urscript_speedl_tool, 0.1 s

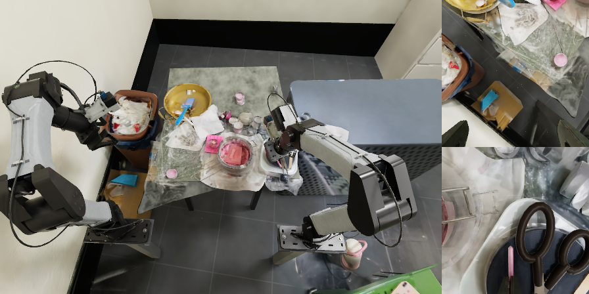R 187 750 432, -10 95 30, 93 -2 37, 3. L -341 607 421, 40 87 28, 59 -1 -80, 84. Camera 821, 0 86 52, 100 0 0

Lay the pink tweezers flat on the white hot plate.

speedl(in_tool([0.003, -0.003, -0.001, 0.00, 0.00, 0.00]), a=5) # right
rq_move(255) # right
speedl(in_tool([0.000, 0.000, 0.000, 0.00, 0.00, 0.00]), a=5) # left
rq_move(22) # left
